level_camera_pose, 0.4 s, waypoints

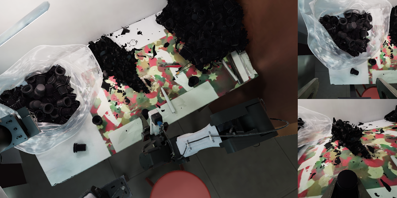R -14 748 165, -45 20 87, 89 17 42, 29. L -336 493 80, -21 88 43, 89 -1 45, 92. Camera 798, 0 96 29, 100 0 0
R497687291455520587589517542029 L416623270479588543589499545092

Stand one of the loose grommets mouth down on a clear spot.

R499692292456516588589499545024
